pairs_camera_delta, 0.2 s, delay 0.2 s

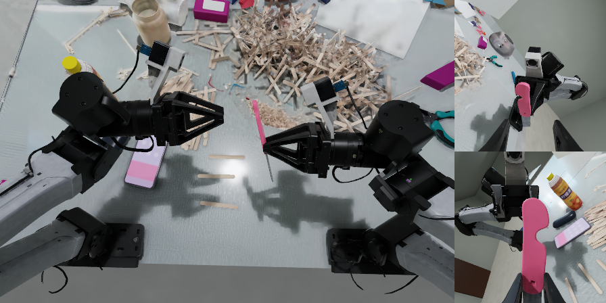R 75 -11 504, -99 -5 14, 15 -37 92, 23. L -18 -58 473, 100 -4 0, 2 37 -93, 50. Camera 717, 0 -29 -96

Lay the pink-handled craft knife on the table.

R: position x=-6 y=+7 z=-23 rotation rx=+1.6 ry=-4.9 rz=-2.8 grip=-23 | L: position x=+0 y=+9 z=-10 rotation rx=+1.7 ry=+2.2 rz=+1.3 grip=-1
